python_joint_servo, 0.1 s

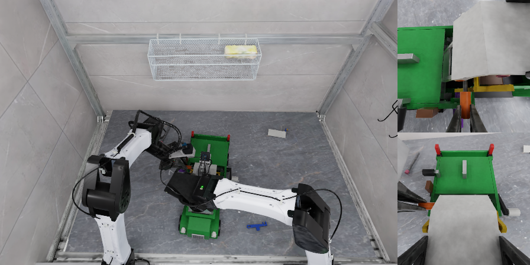R joints 67 114 94 -52 46 67, 282 50 163, 74 -10 -66, -13 -99 -1, 83. L joints -11 112 86 -60 43 86, 353 123 127, -8 -68 -72, -99 14 -2, 12. Camera -111 65 899, 63 0 -78, 0 -100 0
right.servo_j([1.172, 1.990, 1.641, -0.909, 0.811, 1.169])
right.gripper.move(0.083)
left.servo_j([-0.192, 1.953, 1.507, -1.053, 0.746, 1.507])
left.gripper.move(0.012)

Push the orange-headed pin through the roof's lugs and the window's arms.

right.gripper.move(0.043)
left.servo_j([-0.214, 1.948, 1.508, -1.038, 0.745, 1.481])
left.gripper.move(0.000)
